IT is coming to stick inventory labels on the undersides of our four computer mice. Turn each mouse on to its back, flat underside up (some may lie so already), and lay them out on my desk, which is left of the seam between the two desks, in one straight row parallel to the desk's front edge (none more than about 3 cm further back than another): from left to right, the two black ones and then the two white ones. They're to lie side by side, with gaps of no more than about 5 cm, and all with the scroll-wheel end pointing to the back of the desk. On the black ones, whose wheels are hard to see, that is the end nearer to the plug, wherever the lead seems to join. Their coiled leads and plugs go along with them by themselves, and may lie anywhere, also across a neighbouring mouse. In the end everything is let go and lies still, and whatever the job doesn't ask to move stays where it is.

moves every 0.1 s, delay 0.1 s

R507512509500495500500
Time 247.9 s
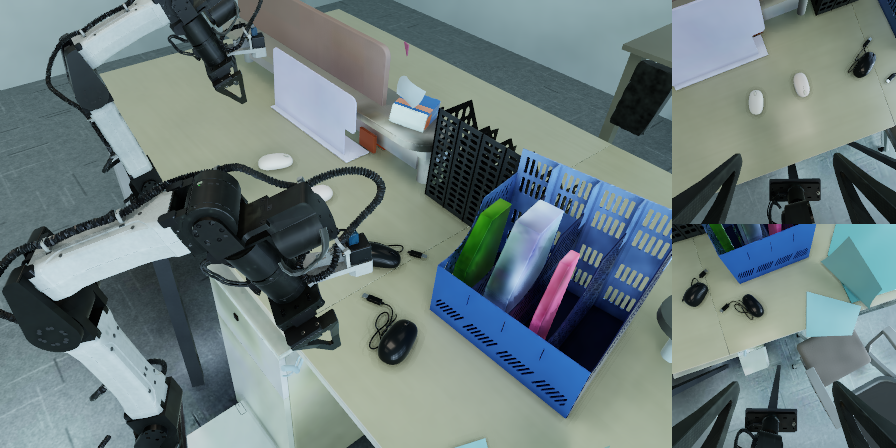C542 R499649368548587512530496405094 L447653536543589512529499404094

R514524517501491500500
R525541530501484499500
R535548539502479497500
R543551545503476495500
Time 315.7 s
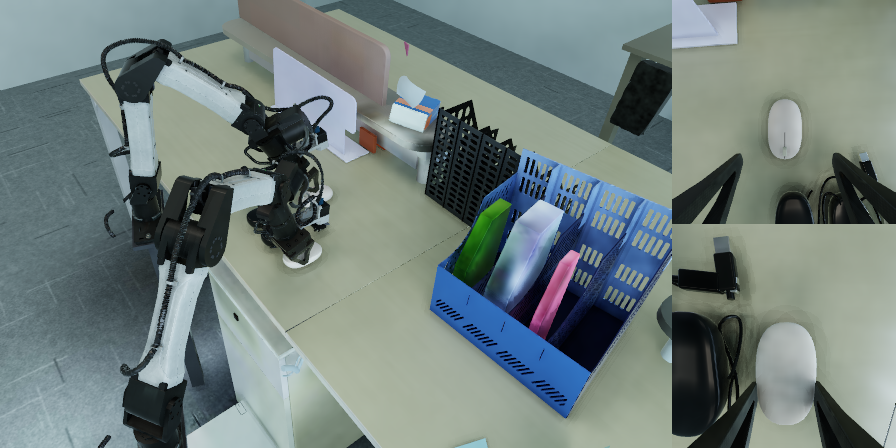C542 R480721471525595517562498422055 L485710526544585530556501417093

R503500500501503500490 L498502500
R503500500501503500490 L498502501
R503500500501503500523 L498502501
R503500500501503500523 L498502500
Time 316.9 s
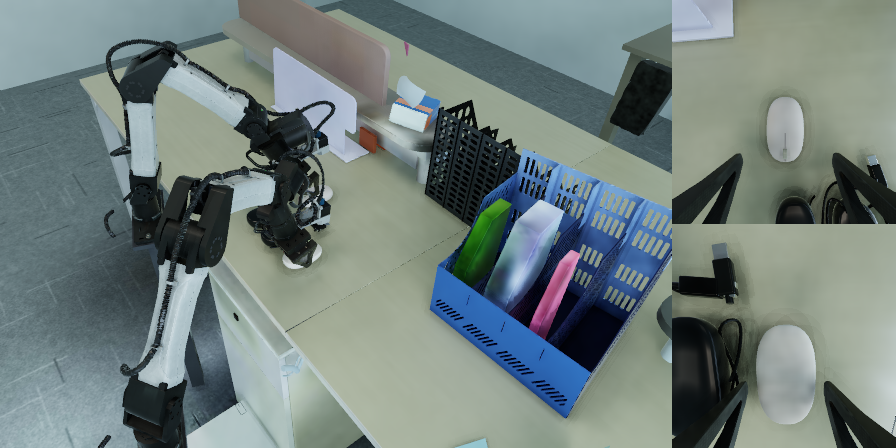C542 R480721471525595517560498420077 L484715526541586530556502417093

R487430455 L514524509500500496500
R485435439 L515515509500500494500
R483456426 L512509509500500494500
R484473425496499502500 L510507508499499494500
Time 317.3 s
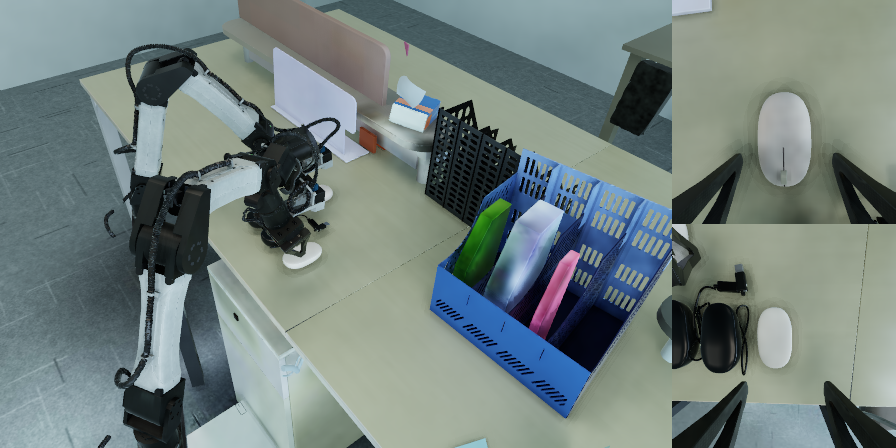C542 R478703461527594520559501419077 L486724527540587530555504417093

R486483438496498502500 L507505507499499495500
R487485450497497501500 L505503506499499496500
R490487468498496501500 L504501505499499497500
R492490480499496501500 L503501505499499497500
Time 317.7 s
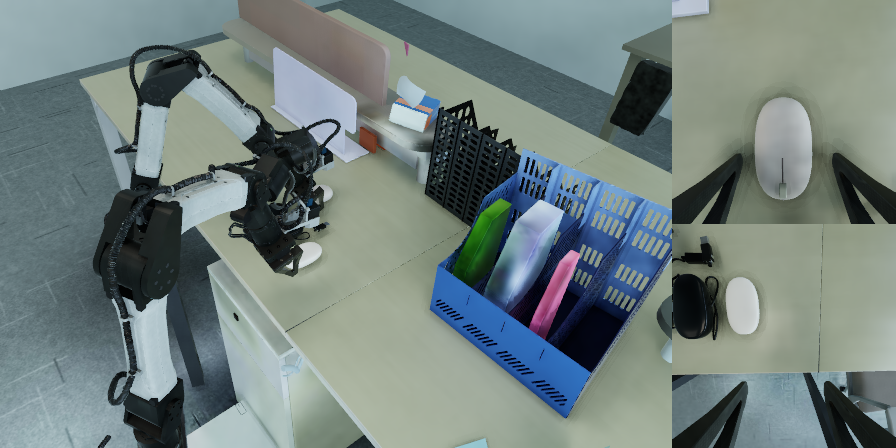C542 R475699443527595517557499418077 L488726528542586531555503417093

R494493488499497502500 L503501505
R493495489498497502500 L503501505
R493494490499497502500 L503501505
R493494490499497502500 L503501505
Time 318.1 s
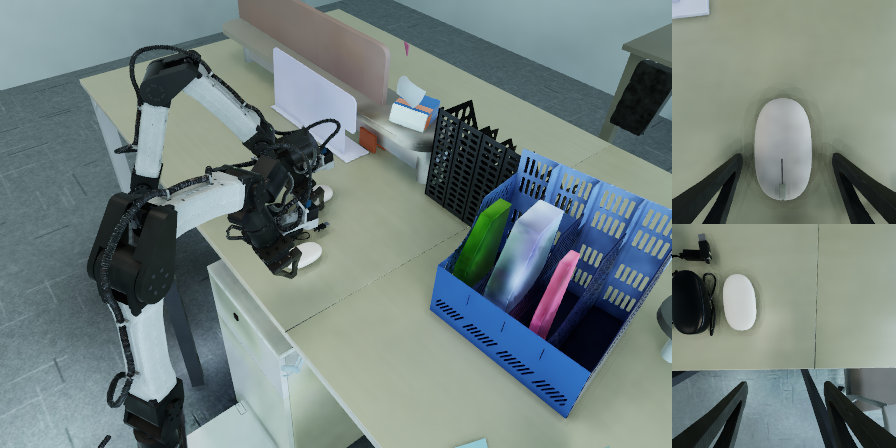C542 R475698442527595517557499418077 L488726528542585531555503417093

R493494490499497502500 L502501505
R493494490499497502500 L502501505
R493494490499497502500 L503501505
R494494492499497502500 L503501505
R495495495 L502501505
R496499497 L503501505
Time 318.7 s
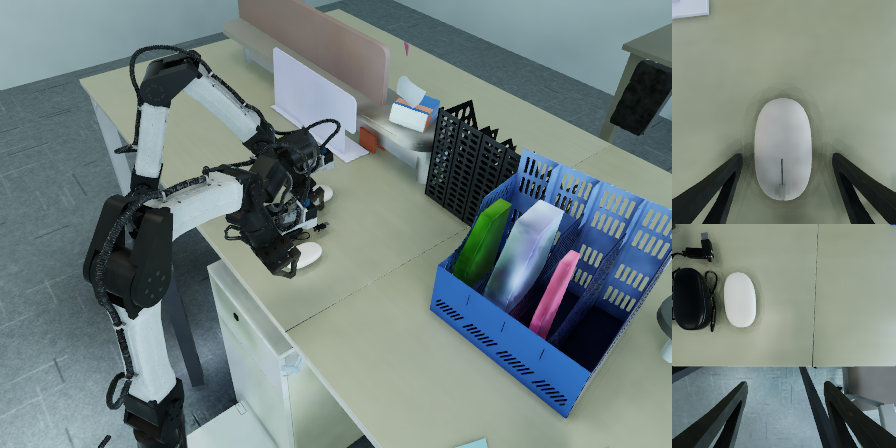C542 R475696440527595518559498419077 L488726528542585531555503417093

R497500498 L503501505
R497500499 L502501505
R497500499 L502501505
R498500500 L503501505
R498500499 L502501505
R498499500 L502501505
R498500499 L502501505
R498500500 L502501505
R498500500 L502501505
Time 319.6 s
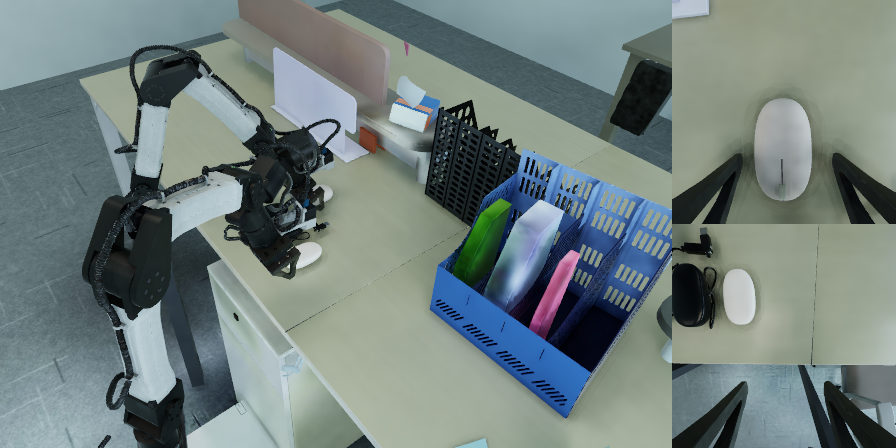C542 R474696440526595517560498420077 L488726528542585531555503417093

R498500500 L502501504
R498500500 L502501501
R498500500 L502501499
R498500500 L501501498
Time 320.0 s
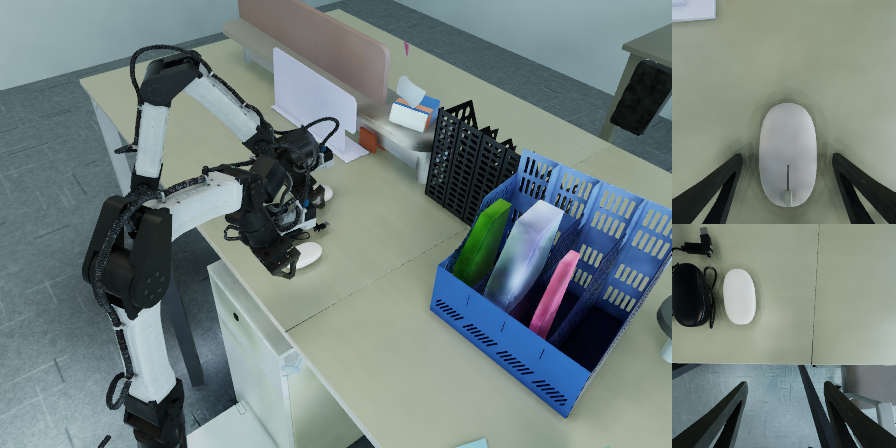C542 R474696440526595517560498420077 L488726529543585532557502418093

L500501498
L500501498
hold
hold
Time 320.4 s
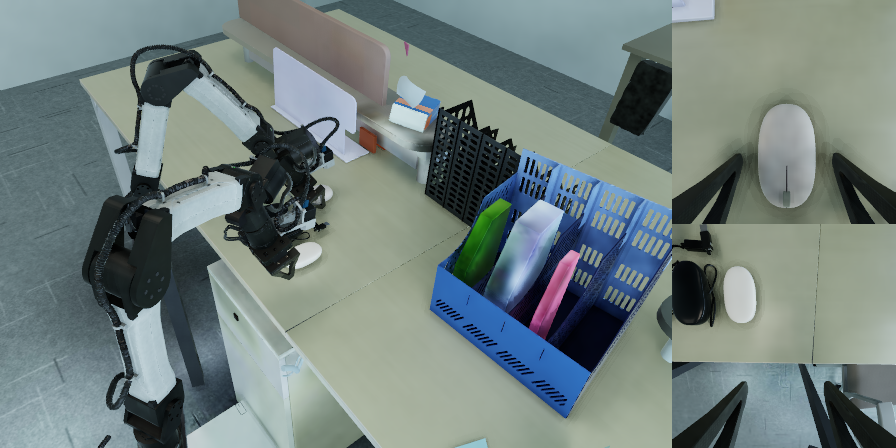C542 R474697439525595517560499420077 L488726529544584531556501417093

hold
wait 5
R500499500500501500517 L499500500500500500460
R500499500500500500517 L500500500500500500460
R500499500500500500509 L500500500500500500460
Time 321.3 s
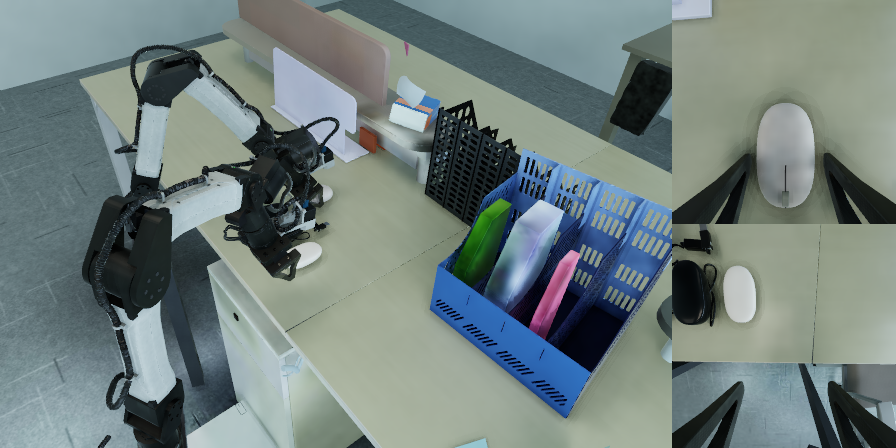C542 R474697439525595517560499420089 L488726529544585530556501417065

L500500500500500500460
L500500500500500500460
L500500500500500500460
R507498505505495494500 L497484497499500501490
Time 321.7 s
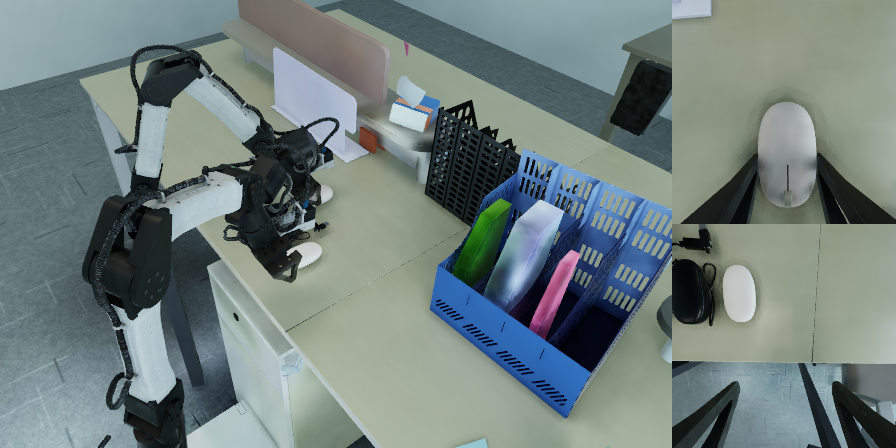C542 R474697439525595517560499420093 L488726529543585530556501417056

R514497510510489489500 L493469493498500501490
R524496516517482482500 L496455479487498504490
R534493525524476476500 L502441466476495506490
R540490535529472472500 L514436456466492506490
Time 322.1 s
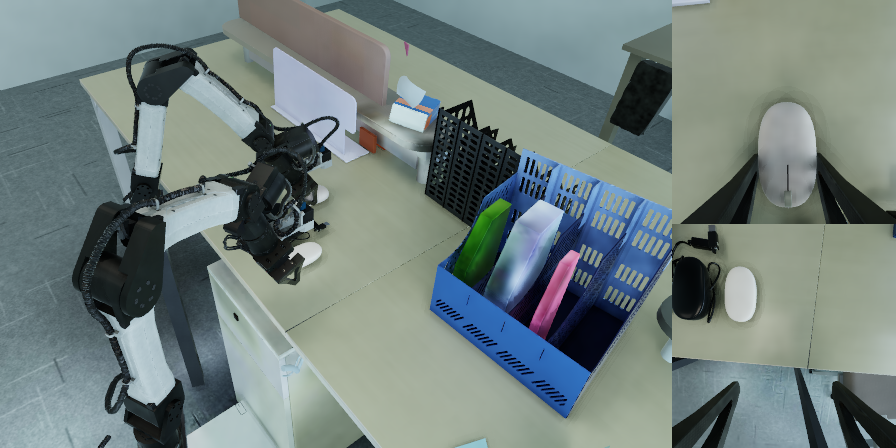C542 R476698438529592525568498426093 L487723527539589526556499417056

R542485542532469469500 L511443449460490509490
R542479547534467467500 L503460444456490515490
R541473549535465466500 L497477441454491520490
R540468549537464465500 L495485439452491523490
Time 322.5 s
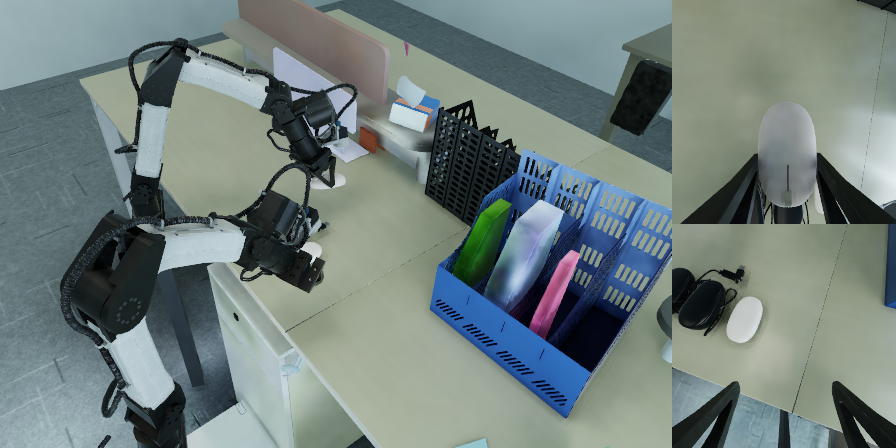C542 R486701441537577552584497445093 L497704515538593497561473426056

R538468549537464464500 L496480439452491522490
R534474545535464464500 L501472441451490520490
R529474542535463464500 L503466442451490519490
R525469538535463463500 L505464442451490519490
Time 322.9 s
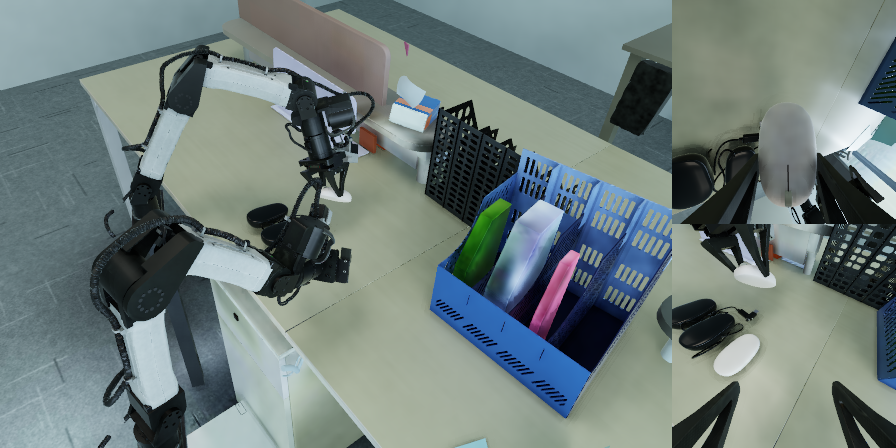C542 R499700450533549581594488469093 L502702500525588460572455446056

R522465535535464462500 L505463443451490519490
R518458532533468465500 L506462445451490519490
R513457527530473467500 L507460445452491518490
R502464517521481475500 L509461453458493515490
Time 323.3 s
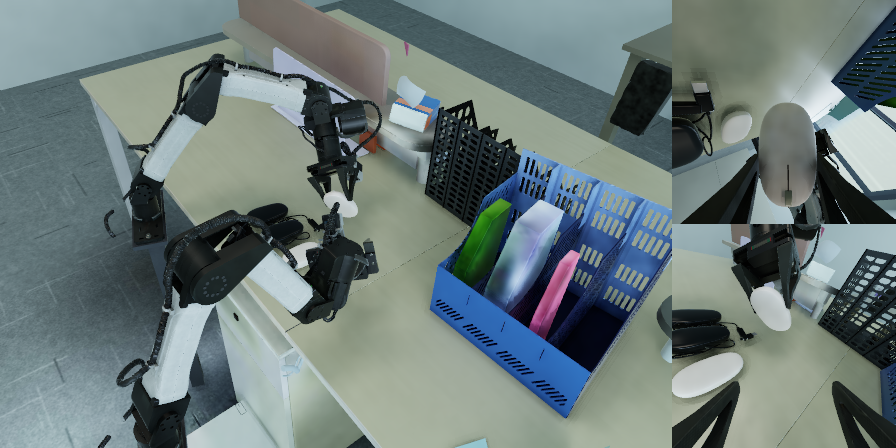C542 R509700458515519597595471491093 L506697487519567429583450476056

R496474509514487483500 L510462458464495511490
R494483505509492488500 L505471468474498508490
R497489504507495491500 L500480478483500506490
R500492503505497493500 L498484486489501505490
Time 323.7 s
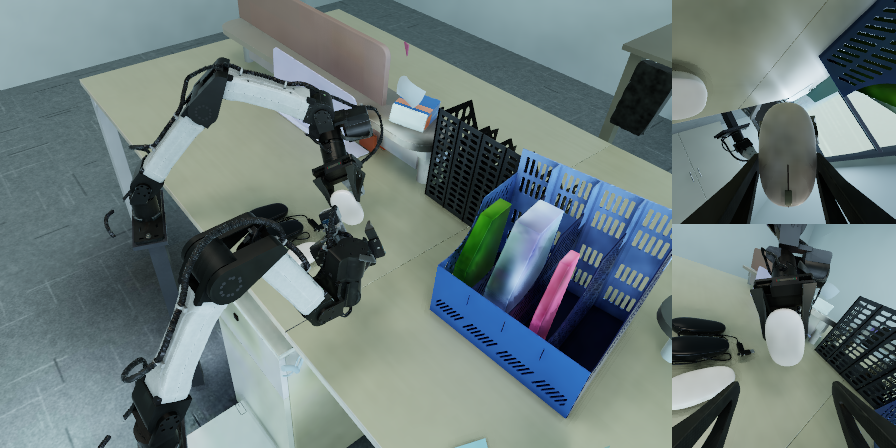C542 R509694461505507600592460498093 L509690478521547414588453495056

R501495503505498494500 L497487489492501504490
R501496503504498495500 L496489489493502503490
R501496503504498495500 L496489490493502503490
R501497503504498495500 L496490490494502503490
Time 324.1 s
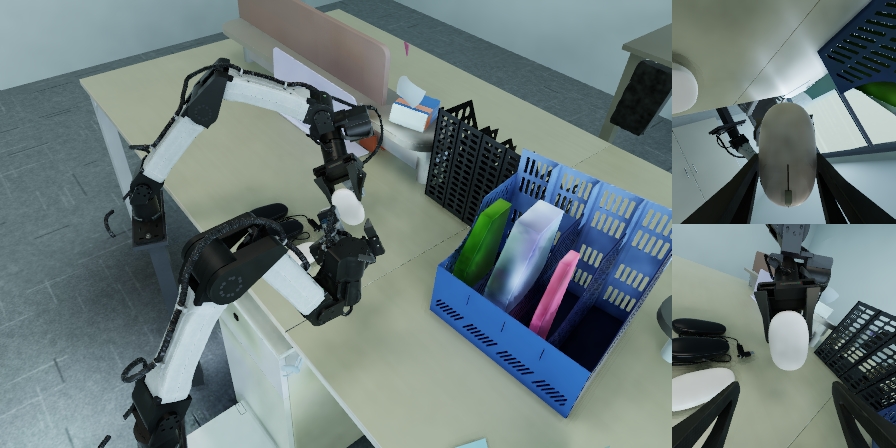C542 R508693461505505600591459498093 L510689477521544413589454498056

R502497503504499495500 L496490490494502503490
R502497503504499495500 L496491490494502503490
R502497503504499495500 L496491490494502502490
R502497502504499495500 L496491490494502502490
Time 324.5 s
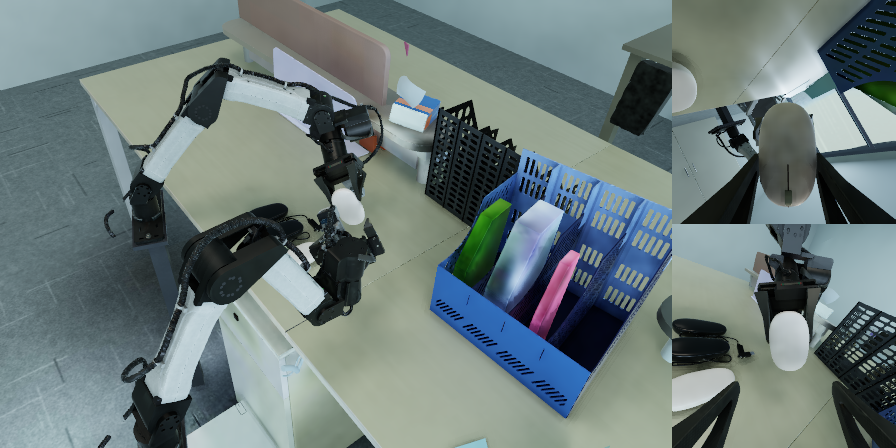C542 R508693461504505600591459498093 L510689477521544413589454498056

R502498502504499496500 L495491490494502503490
R502498502503499496500 L495491490495502503490
R502498502503499496500 L494491490495502503490
R502498502503499496500 L494491490495502503490
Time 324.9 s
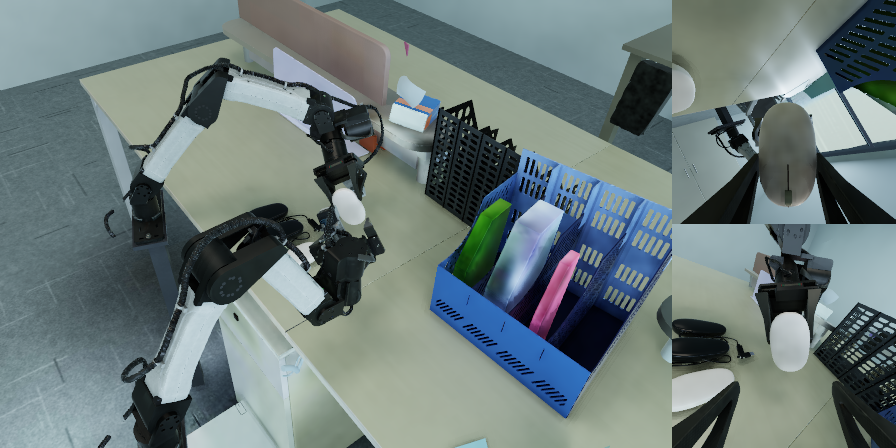C542 R508693461504505600591459498093 L510689477521543412588453498056

R502499502503499496500 L494491490495502503490
R503499517505498495500 L494491491495502503490
R504500532506497494500 L494491490495502503490
R504500538507497493500 L495492491495502503490
R500501537507498494500 L495493492495502503490
R499501528506499495500 L495493493496502503490
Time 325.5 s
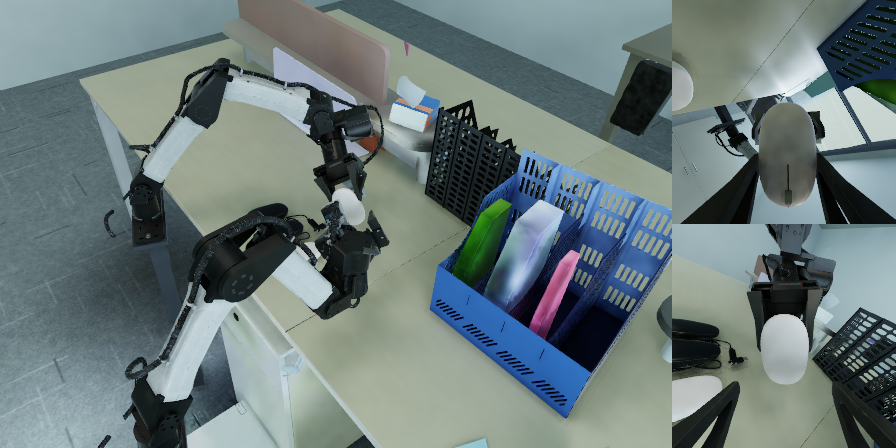C542 R510693468501502600590455500093 L510689477521543412588453498056

R502500521506501496500 L495493493496501503490
R504499513505502497500 L495494493496501503490
R503499509504502498500 L495494493496501503490
R501500508504501498500 L496493493496502502490
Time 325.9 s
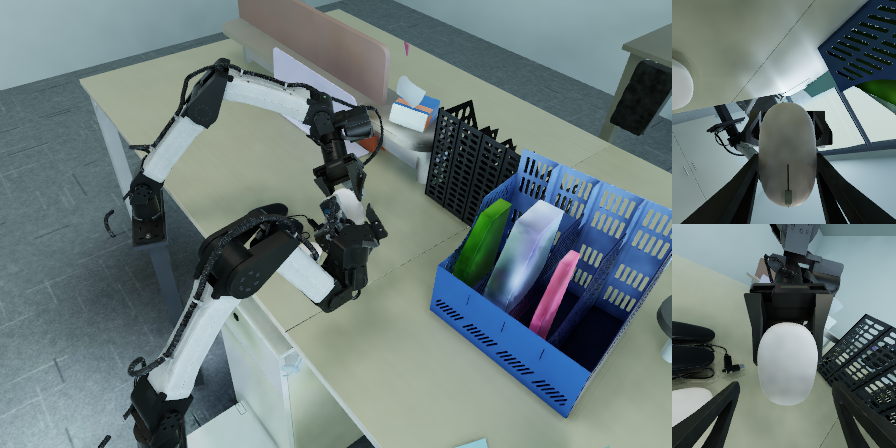C542 R510693472500500600589453500093 L509689477520542412589454499056

R501500507504501498500 L497491493497502501490
R500500507504501498500 L497491493497502501490
R500501507504501498500 L497491493497502501490
R500501507504501498500 L497491493497502501490
R500501507504501498500 L497491493497502501490
R500501507503501499500 L497491493497502501490
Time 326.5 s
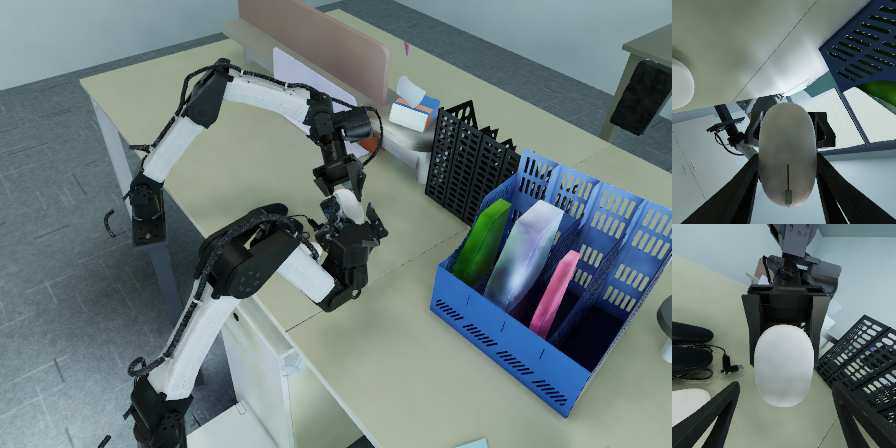C542 R510693473501500600588453499093 L509689477520542412589455499056

R500502507503501499500 L497491493497502501490
R500501506503500499500 L497491494497501501490
R501498505503501498500 L498493496
R501498504503501498500 L499495498
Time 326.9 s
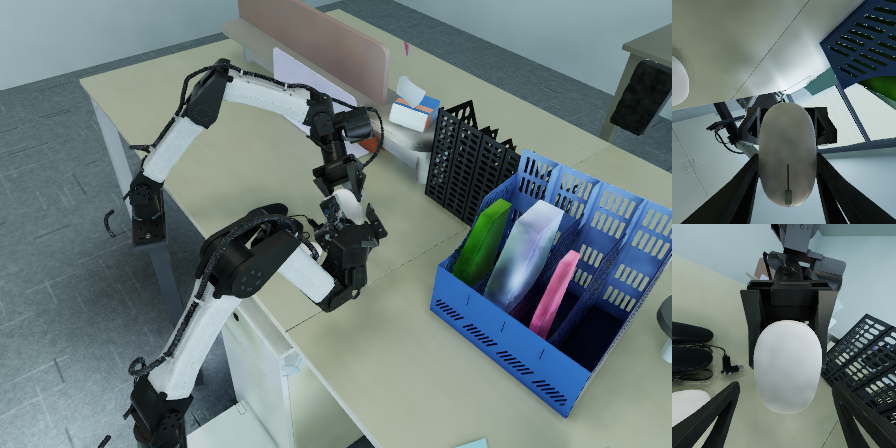C542 R510694473501500600589453499093 L509688475519541411589455498056

R500498504503501498500 L499495500
R500498504503500498500 L499496500
R500498504503500498500 L499496500
R500498504503500498500 L499496500
R500498503503500498500 L499496500
R500498503503500498500 L499496500
R500498503503500498500 L499496500
R500498504503500498500 L499497500
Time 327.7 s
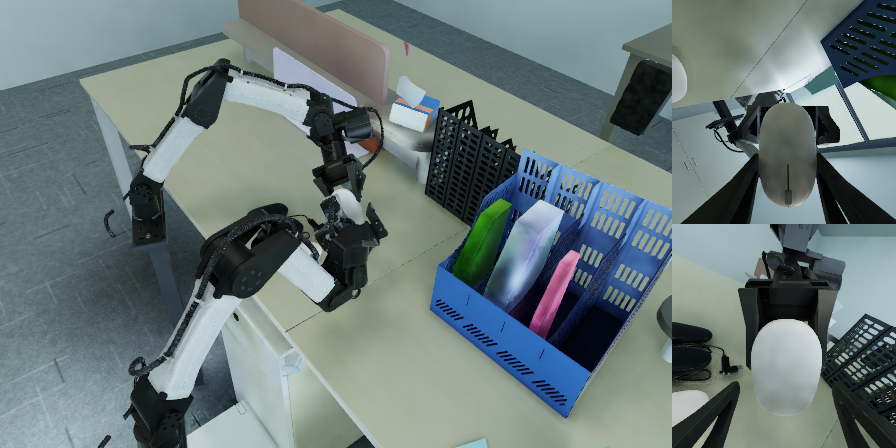C542 R510694473501500600588453499093 L509688475519540410589455499056

R500498504503500498500 L499497500
R499498503503500498500 L500497500
R499498503 L500497500
R499499503 L500497500
